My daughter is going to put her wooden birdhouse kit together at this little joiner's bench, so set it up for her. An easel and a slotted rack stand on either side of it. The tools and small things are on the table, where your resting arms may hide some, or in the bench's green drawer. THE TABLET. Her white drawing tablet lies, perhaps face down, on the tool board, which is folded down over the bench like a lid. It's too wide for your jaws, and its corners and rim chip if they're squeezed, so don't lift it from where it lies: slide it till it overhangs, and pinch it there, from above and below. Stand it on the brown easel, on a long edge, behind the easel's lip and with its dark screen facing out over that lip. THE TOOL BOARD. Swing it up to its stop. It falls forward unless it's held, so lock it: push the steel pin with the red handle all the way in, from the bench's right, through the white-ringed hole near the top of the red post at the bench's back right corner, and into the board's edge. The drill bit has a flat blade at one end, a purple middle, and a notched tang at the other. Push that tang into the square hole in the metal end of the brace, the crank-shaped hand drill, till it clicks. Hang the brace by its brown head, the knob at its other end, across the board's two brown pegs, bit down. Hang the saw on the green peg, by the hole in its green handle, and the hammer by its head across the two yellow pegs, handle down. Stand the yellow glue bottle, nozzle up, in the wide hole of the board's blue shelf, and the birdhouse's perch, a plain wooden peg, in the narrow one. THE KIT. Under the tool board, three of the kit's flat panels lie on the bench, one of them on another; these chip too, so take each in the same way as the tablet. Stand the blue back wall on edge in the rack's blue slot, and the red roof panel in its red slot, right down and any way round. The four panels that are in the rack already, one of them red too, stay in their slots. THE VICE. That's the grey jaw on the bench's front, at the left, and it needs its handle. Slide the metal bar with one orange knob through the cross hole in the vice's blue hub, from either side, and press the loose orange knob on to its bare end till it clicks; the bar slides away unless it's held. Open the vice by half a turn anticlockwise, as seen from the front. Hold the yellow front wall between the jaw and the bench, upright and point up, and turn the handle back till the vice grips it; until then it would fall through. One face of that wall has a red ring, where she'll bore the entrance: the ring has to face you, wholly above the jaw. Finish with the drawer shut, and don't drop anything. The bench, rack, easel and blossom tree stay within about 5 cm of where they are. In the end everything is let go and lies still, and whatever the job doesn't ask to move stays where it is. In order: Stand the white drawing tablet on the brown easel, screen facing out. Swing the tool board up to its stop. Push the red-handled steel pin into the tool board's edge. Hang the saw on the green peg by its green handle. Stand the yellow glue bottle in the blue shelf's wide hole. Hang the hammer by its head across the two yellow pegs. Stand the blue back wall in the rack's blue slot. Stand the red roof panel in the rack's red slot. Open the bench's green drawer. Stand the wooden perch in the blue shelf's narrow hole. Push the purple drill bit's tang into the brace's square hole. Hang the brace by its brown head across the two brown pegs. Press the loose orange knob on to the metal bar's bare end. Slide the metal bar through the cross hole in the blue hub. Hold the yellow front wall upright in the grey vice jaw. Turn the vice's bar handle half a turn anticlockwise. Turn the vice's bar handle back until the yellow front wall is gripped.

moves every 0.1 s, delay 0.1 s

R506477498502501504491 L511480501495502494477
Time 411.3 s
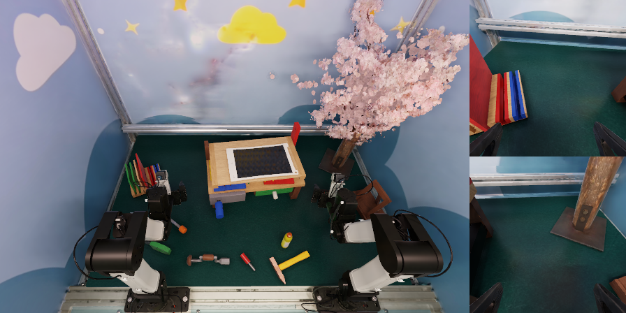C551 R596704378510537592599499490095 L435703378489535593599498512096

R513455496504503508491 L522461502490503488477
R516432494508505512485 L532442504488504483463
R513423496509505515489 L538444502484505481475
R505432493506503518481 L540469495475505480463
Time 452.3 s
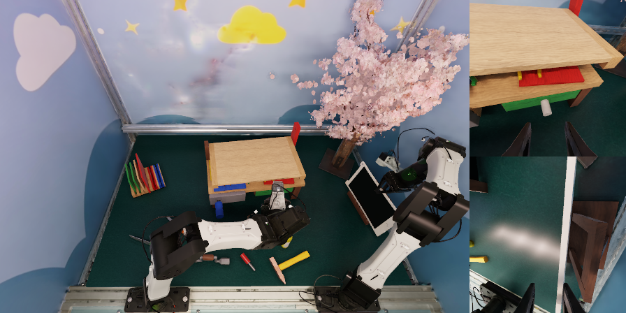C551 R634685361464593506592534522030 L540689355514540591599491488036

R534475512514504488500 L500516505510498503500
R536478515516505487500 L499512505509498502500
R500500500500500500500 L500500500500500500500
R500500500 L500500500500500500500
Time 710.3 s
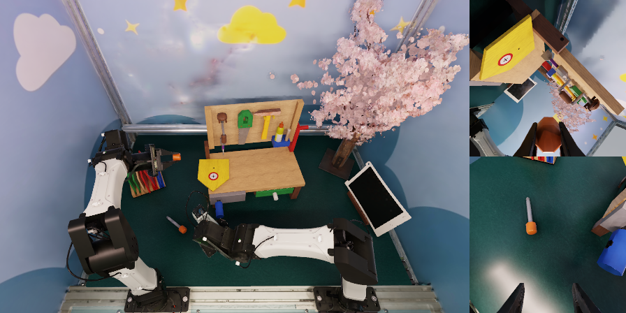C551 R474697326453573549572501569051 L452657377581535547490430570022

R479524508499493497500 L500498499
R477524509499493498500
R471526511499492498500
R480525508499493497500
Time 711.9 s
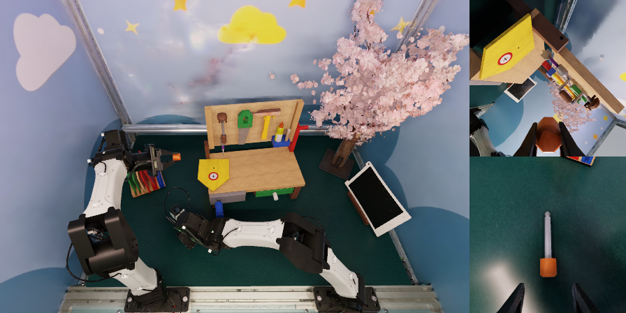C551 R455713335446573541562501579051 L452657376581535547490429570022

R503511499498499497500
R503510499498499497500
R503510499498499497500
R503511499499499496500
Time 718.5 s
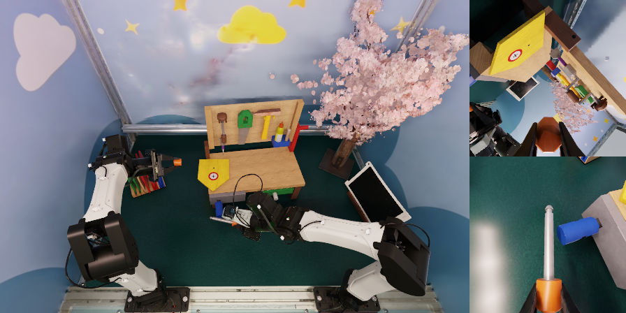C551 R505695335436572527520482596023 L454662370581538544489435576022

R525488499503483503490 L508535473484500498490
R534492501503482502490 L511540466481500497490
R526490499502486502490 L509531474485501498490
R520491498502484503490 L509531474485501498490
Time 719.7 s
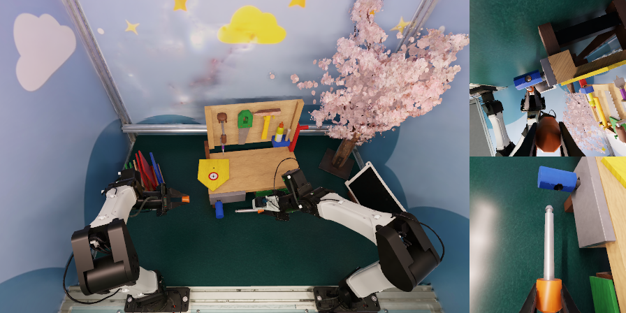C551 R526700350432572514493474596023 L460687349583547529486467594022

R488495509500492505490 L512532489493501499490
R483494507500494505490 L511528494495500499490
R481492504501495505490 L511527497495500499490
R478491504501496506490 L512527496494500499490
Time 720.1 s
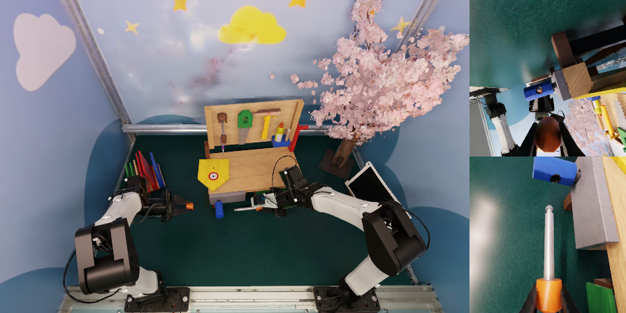C551 R524703353431572511489474596023 L463694348583548528487468594022

R480491502500497505490 L510524497494500499490
R485489500499497505490 L510522496494500499490
R489487500499498505490 L510521496494500499490
R492486500499499504490 L511521494493500498490
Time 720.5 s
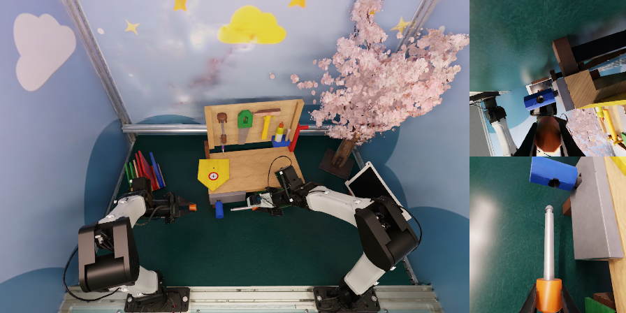C551 R520704354430571511487472595023 L465697349583548528487467594022

R492487499498499504490 L511520494493500498490
R493487499498499504490 L510520494493500498490
R493487499498499504490 L510520494493500499490
R494490497498499503490 L508518493493500499490
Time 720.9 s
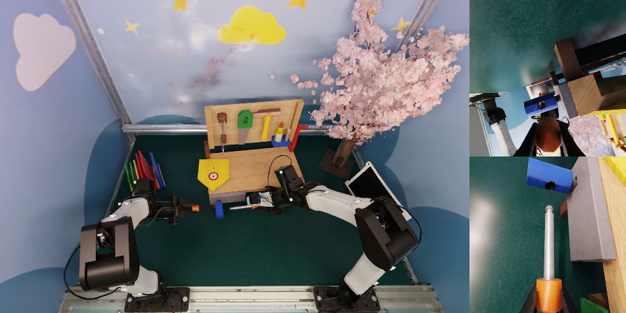C551 R519702355429570512487471595023 L467699349583547528487468594022

R496494495497499502490 L506516492493500499490
R498497495 L505514492493500499490
R500498497 L505514491492501499490
R500498499 L505514490492501499490
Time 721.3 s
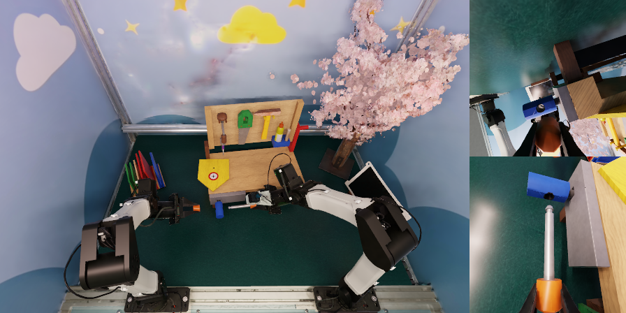C551 R518701354428569509487474596023 L467700350583547529486467593023

L505514490492501499490
L504512490493501499490
L502508493495500499490
L501503497
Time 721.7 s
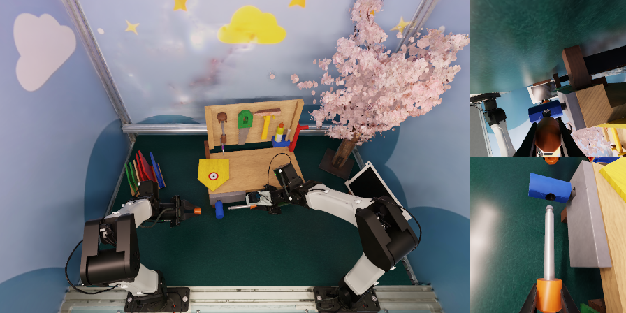C551 R518701353428569509487474596023 L468703348584548526487472595023

hold
hold
hold
R500502501501500501490
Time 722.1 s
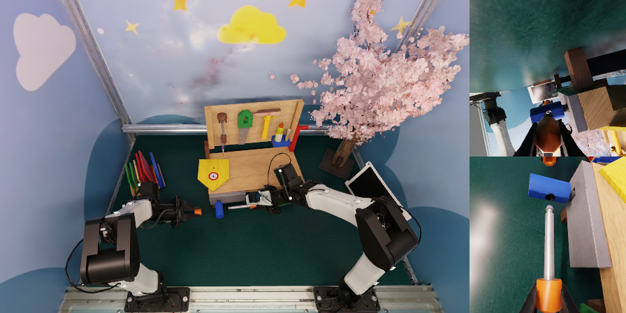C551 R518701353428569509487474596023 L468703347584548525486474595023

R500505502502500502490
R500506503
R497508501501499502490
R496511498
R497513497
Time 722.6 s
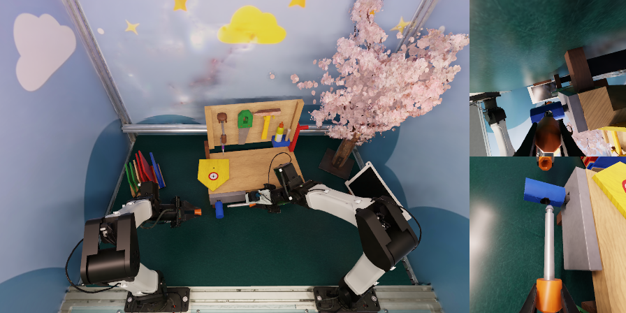C551 R517700355426567511487471595023 L468703347584548525486474595023

R496514497
R494514496
R493514496
R493513497
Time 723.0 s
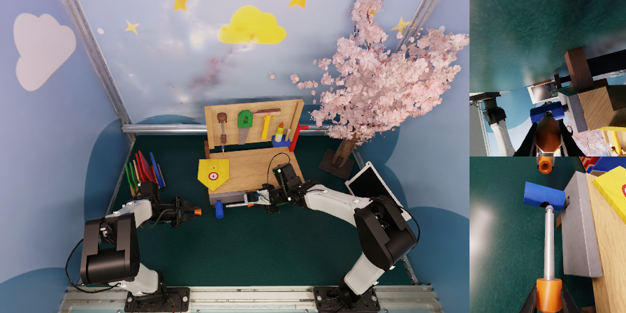C551 R515700354426566510486471595023 L468703347584548525486474595023

R492511498
R494510500
R495510501
R497510504
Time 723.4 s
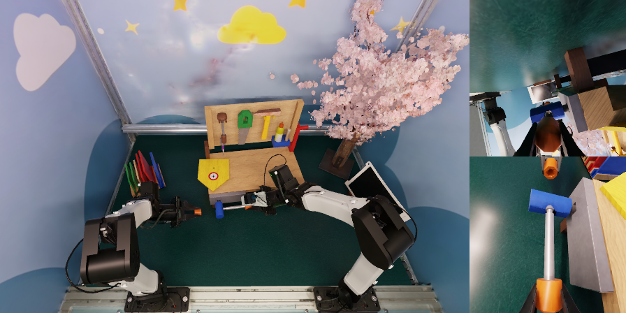C551 R513701352425566508486472595023 L468703347584548525486474595023

R499510505
R500509505
R500509505
R500509505
R500509505
R500509504
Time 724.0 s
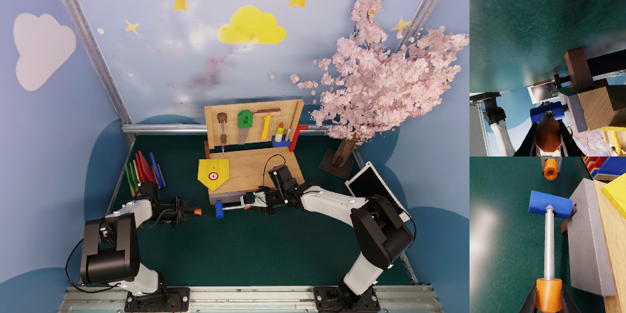C551 R513701353425566508486472595023 L468703347584548525486474595023

R500500500500500500490
R500500500
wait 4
R505502501
R508502502
R509503501
R510505501499500499490
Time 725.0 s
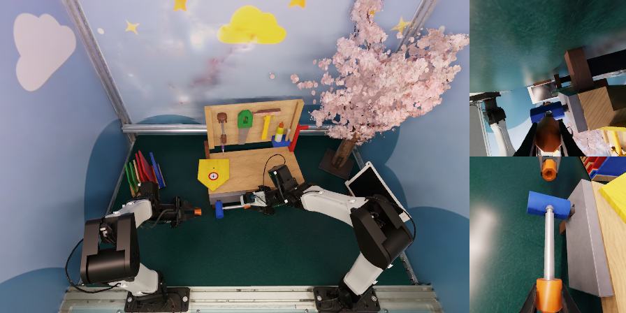C551 R513701353425566509486472595023 L468703347584548525486474595023

R510507500
R508507499
R506509497498500499490
R504511496
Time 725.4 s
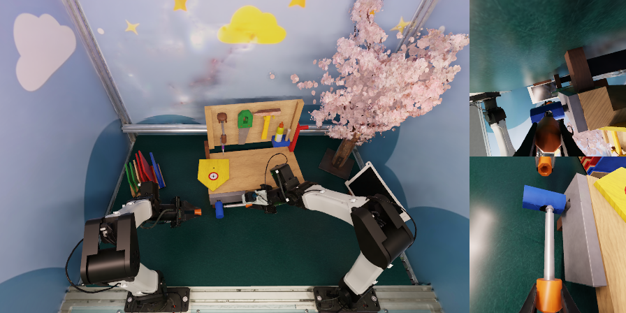C551 R514701355425566510488472595023 L468703347584548525486474595023

R502511496
R501510496
R501509496
R502507497
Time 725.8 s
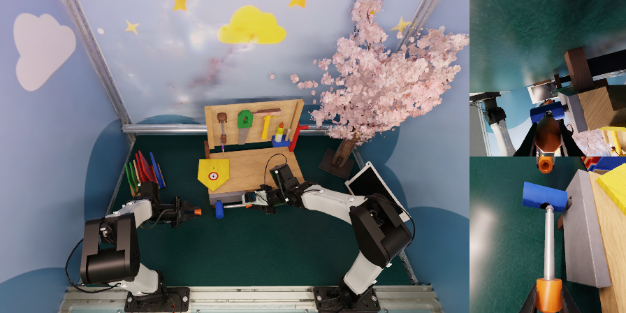C551 R514702355426566509487473595023 L468703347584548525486474595023

R503506497
R503506497
R503506497
R503506497
R503506496
R501504497
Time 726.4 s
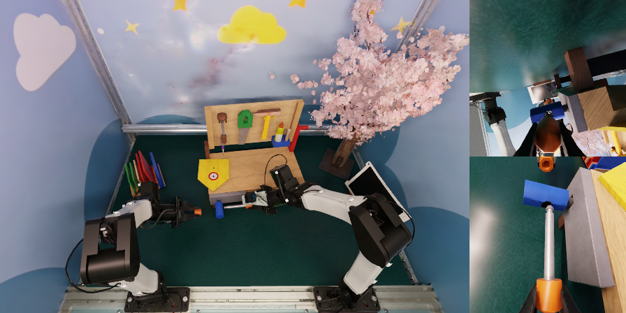C551 R515703354426566509487473595023 L468703347584548525486474595023

R500502498
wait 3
R498499499
R495500499
R493499499
R491499498
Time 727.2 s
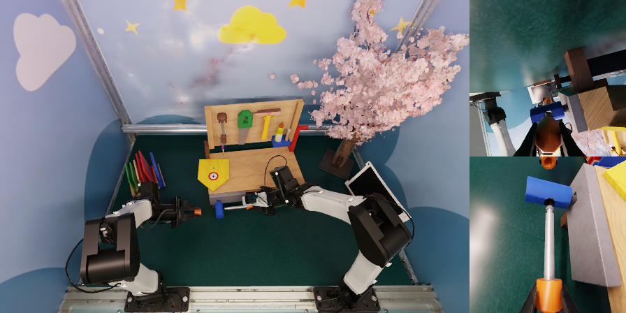C551 R514704354426567508487474596023 L468703347584548525486474595023

R492498499
R492497501
R491497502
R489497501
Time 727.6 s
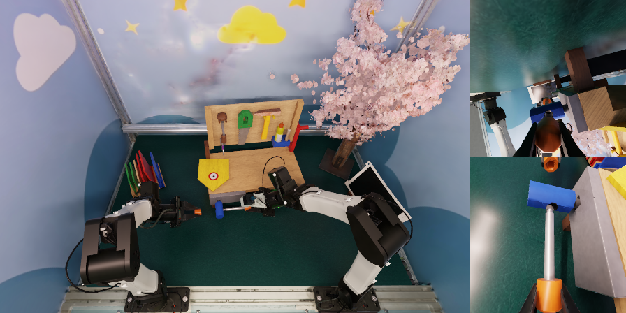C551 R513704353425566508487474596023 L468703347584548525486474595023

R487498500
R488497500
R488498499
R489498499
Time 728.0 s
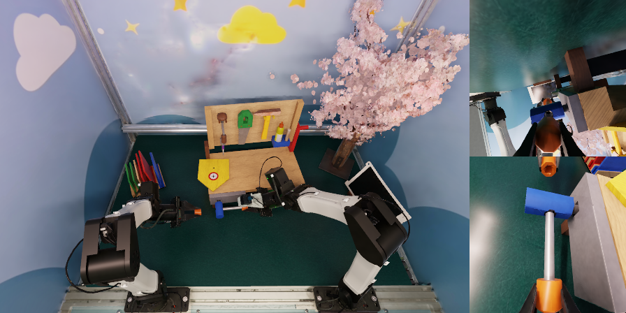C551 R510704353425566509488474596023 L468703347584548525486474595023

R489498499
R488498499
R487498499
R488498499
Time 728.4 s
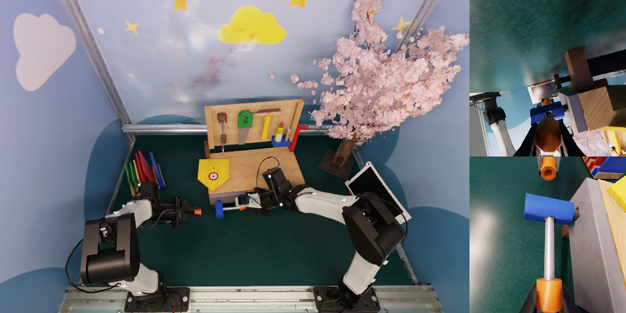C551 R508704353425566509488474596023 L468703347584548525486474595023

R488498499
R488498499
R487498499
R500500500500500500490
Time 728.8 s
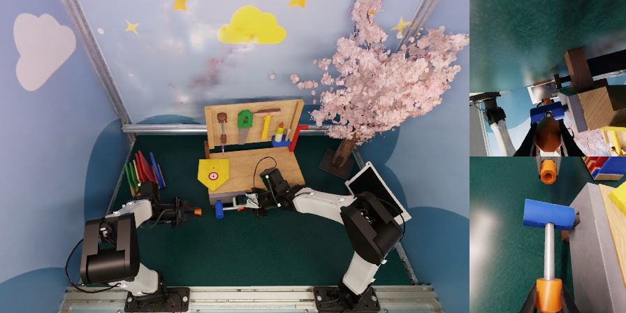C551 R506704352425566509488474596023 L468703347584548525486474595023

R500500500
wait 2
R497500499
R494499499
R493499499
R491499499
R488499499
R487499499
R485498499501499499490
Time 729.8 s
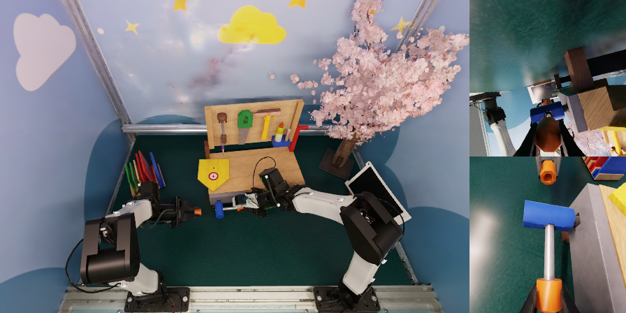C551 R506704352425566509488474596023 L468703347584548525486474595023

R500500500500500500490
hold
hold
hold
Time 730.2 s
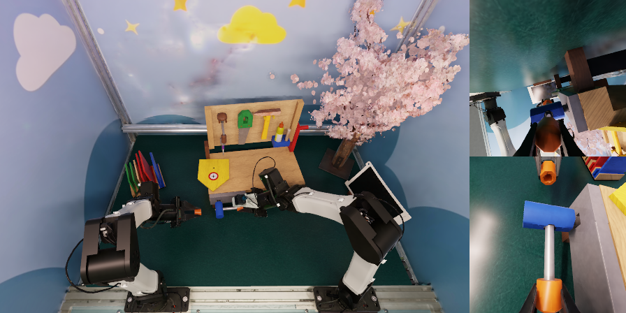C551 R506704352426566508488475596023 L468703347584548525486474595023

R500499499500500498490
R501498499501500496490
R501498499501500496490
R501497499501500496490
R501497499500500496490
R501498499500500496490
R499498499501500496490
R497498499501500496490
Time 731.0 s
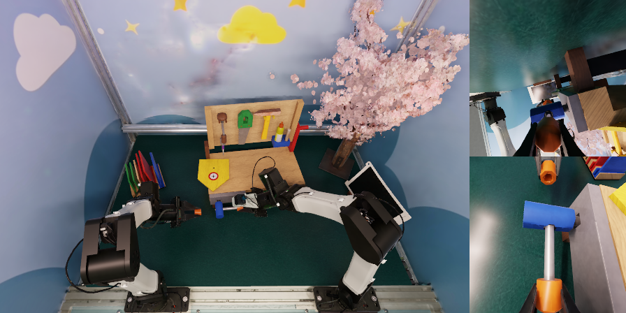C551 R506704352426567508488475596023 L468703347584548525486474595023

R495498498501500497490
R493499498
R491499498
R490499498
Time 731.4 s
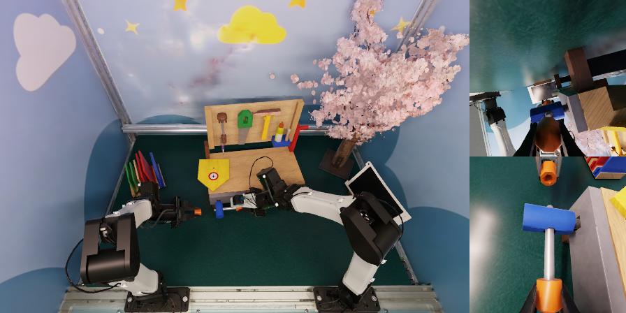C551 R505703352427568510488474596023 L468703347584548525486474595023

R489500498
R488500497
R488500497
R488500497
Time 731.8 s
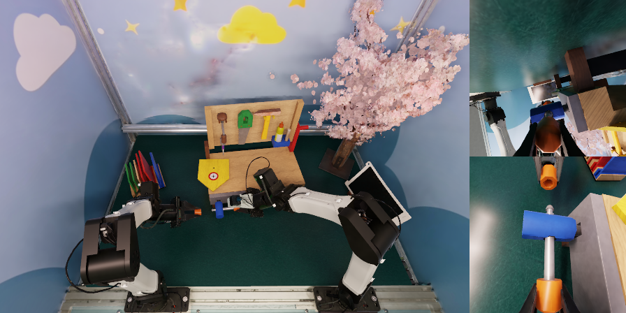C551 R502703352428569510488473596023 L468703347584548525486474595023

R489500498
R490500498
R492500498
R494500498
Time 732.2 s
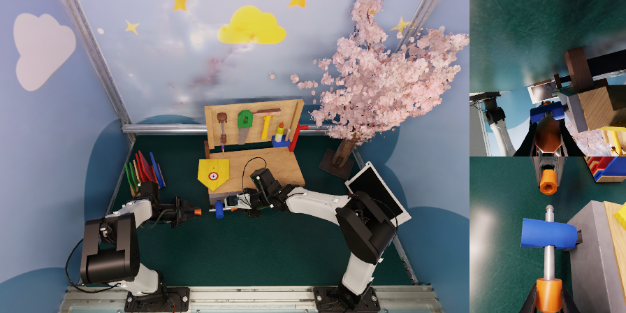C551 R500703352428569510488473596023 L468703347584548525486474595023

R495500498
R495500498
R496500498
R498500499
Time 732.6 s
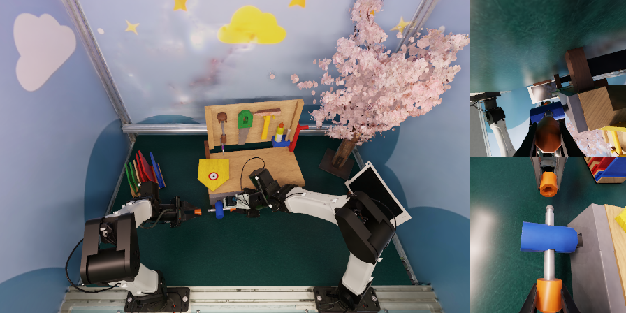C551 R499703351428569510488474596023 L468703347584548525486474595023

hold
hold
hold
hold
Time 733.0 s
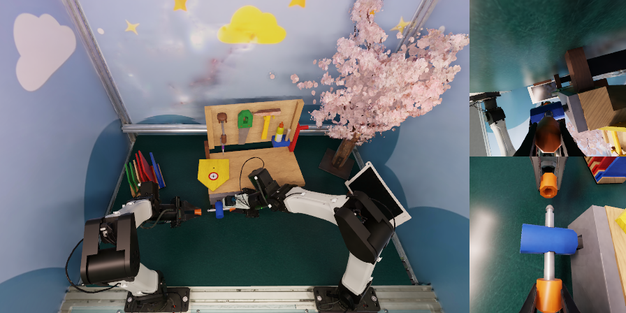C551 R499703351428569509488474596023 L469703347584548525487474596023

L503499501
L505497501
L505496502
L505497502
L506497504
L506497504
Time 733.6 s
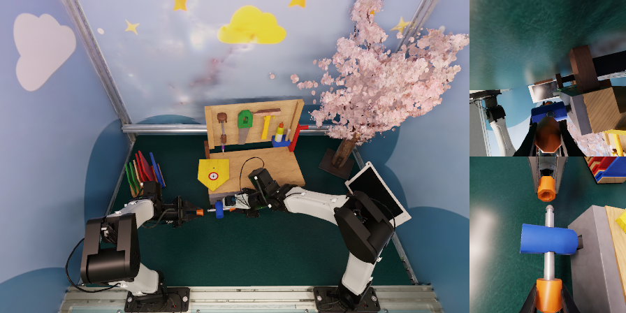C551 R499703351428569509488474596023 L471703347585548523487476596022

L507497503503500501490
L506498503503499501490
L506499502503499501490
L506499502502498502490
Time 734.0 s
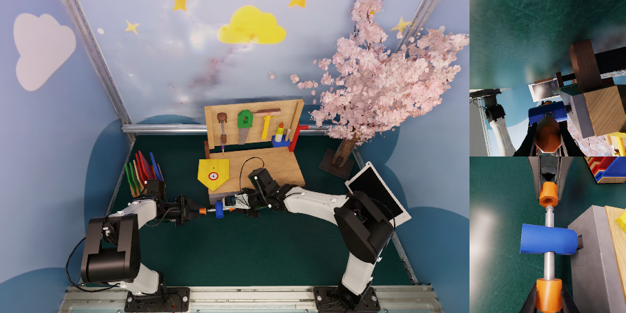C551 R499703351428569509488474596023 L474703348585547522488476596022

L506499502502498502490
L504499503503498502490
L502499502503498502490
L501500501502499502490
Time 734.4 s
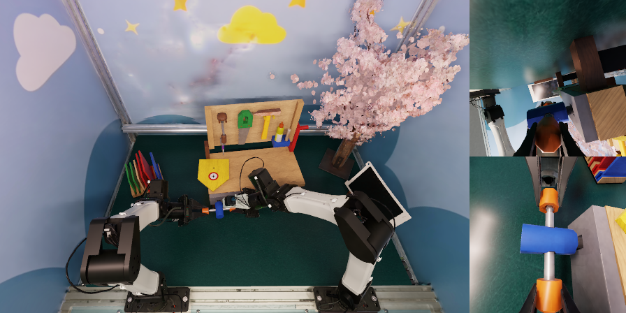C551 R499703351428569509488474596023 L476703348585547523488476596023

L500500500502499502490
L499499500
hold
hold
hold
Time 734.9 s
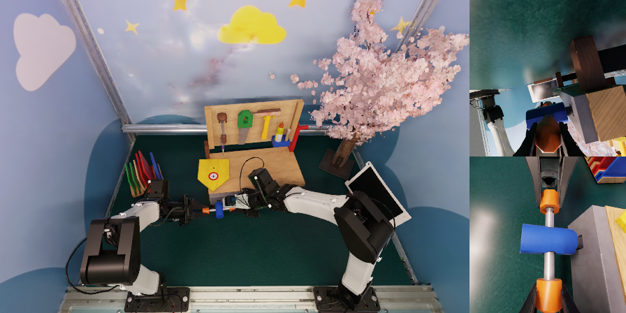C551 R499703351428569509488474596023 L476703348584548524487475596023

hold
L500500500
L501500501
L504500501
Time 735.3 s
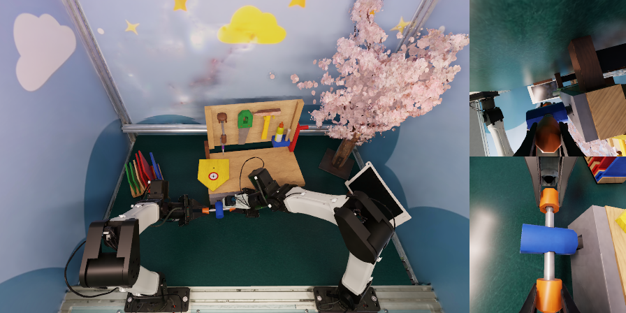C551 R499703351428569509488474596023 L476703348584549524487474596023

L507500501
L507500501
L508499501
L509499502
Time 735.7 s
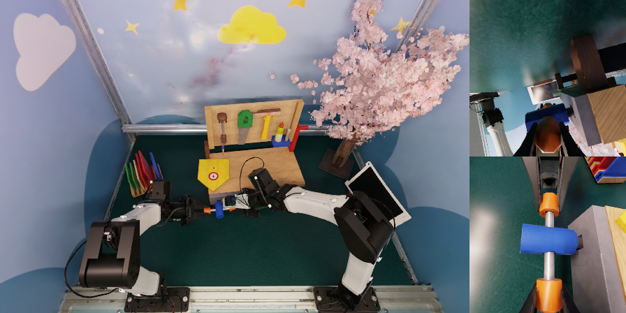C551 R499703351428569509488474596023 L477703349584549525487474596023

L510499502
L510499502
L510499501
L511499502
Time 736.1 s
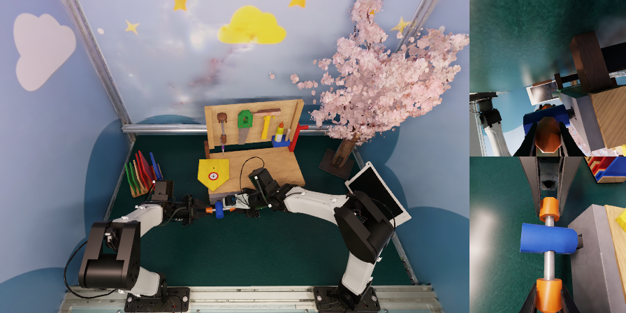C551 R499703351428569509488475596023 L479703349583550525486475596023

L500500500500500500490
L500500500
R498500499
R498500499
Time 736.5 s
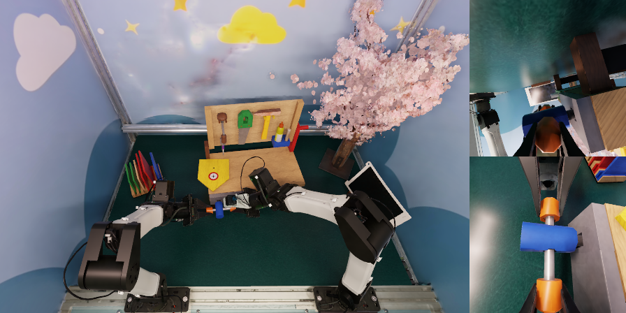C551 R499703351428569509488475596023 L479703349583550526485475596023

L498500500500500500490
L495500499
L493500499
L491500498
L490500498
L500500500500500500490
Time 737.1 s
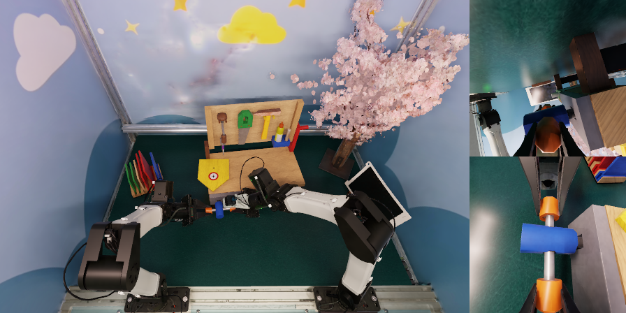C551 R499703351428569509488474596023 L478703349583550526486474595023

L500500500
hold
hold
R502500500499500500514 L499500501500499500514
L499500500500499500507
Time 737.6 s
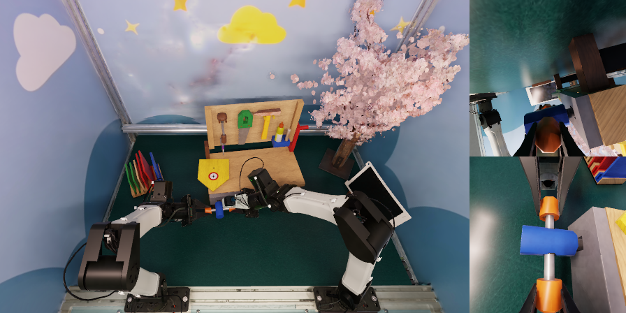C551 R499703351428569509487474596023 L478703349583550526486474595023

R502500500499500500514 L499500500500499500519
R503499505 L499500501500500500511
R505497506 L496499501500500500508
R506496506 L494498500
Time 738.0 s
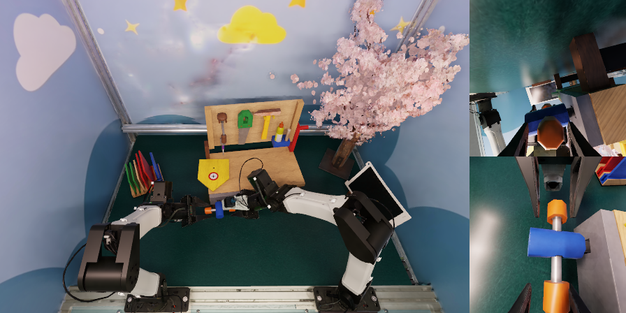C551 R498703349428569507486476596037 L478703348583549526486474595042

R513489504 L487492496
R521482503 L479486494
R529475499501505501500 L478476490506501500500
R533468494501508502500 L481469485511502499500
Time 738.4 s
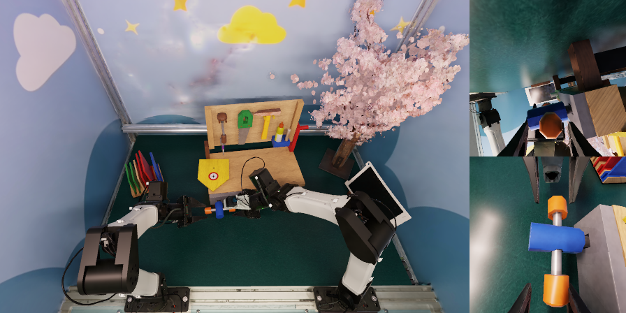C551 R502702350428569507487477597037 L472700348582550529483473595042

R531469489501513504485 L490467480516503499500
R529473488499518505485 L496467480520503498500
R527481492498524506480 L499472483522504498495
R525484498498528507487 L499477487522503498495
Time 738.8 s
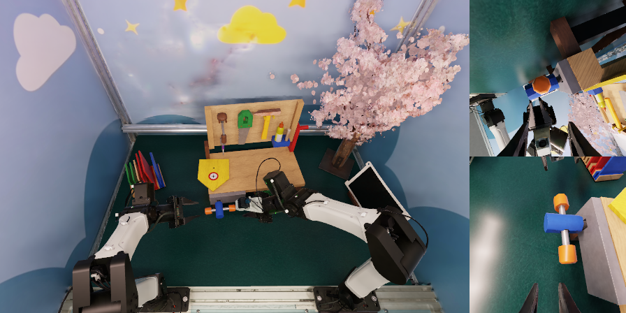C551 R512695342427568512498481598017 L469689343582543538484453587041

R523486506500530508484 L497480497524503499494
R522486511500531509490 L496480502526503500500
R521487517501532509500 L495482510529503501500
R521489521501533510500 L494483514530503501500
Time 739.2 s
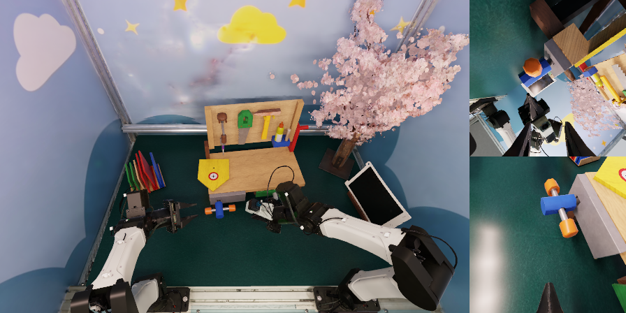C551 R520696339429566525523487597000 L468684342582534546485436575035

R521492525502533510500 L493487520531503502500
R522494528502533510500 L491487525533503503500
R522496533502533510500 L490491531534504504500
R523497537503533511500 L489494535535504505500
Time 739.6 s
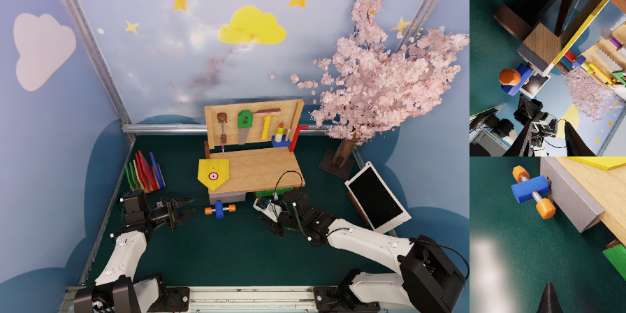C551 R525699341435565539547494588000 L466684347583523551487419558035

R522499542503533511500 L489496540536504506500
R523503547503533511500 L488497543538503507500
R518502549504528509500 L488498544537503507500
R514498547505523508500 L487498545536503507500
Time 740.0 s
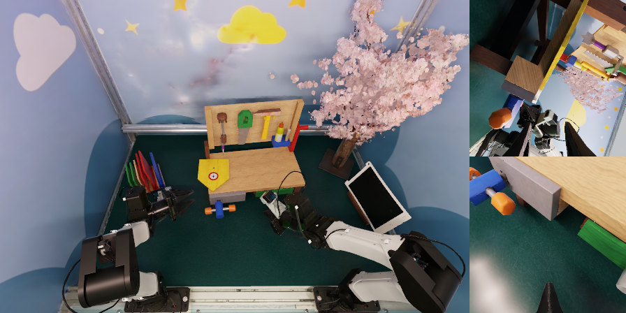C551 R531705350443564552568501573000 L463690359584513553490408538035

R510491541507517507500 L488492540534502507500
R505484538508513506500 L489489542532501508500
R502479537509510505500 L490492541530501507500
R500477535510508505500 L492496537524501506500
